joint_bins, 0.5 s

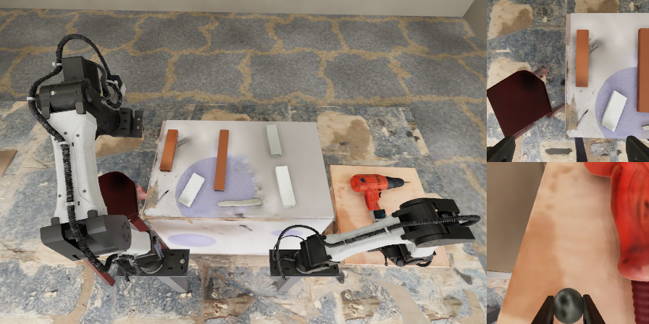R joints -86 132 53 -14 -44 -94, 140 -510 39, 69 10 -72, 13 -99 -1, 25. L joints 13 77 99 -84 6 12, 274 279 458, 47 1 -88, 0 -100 -1, 94. Camera -186 -30 1007, 55 -1 -84, 0 -100 2

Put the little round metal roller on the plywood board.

128 128 127 130 128 129 0 128 128 128 128 128 128 255
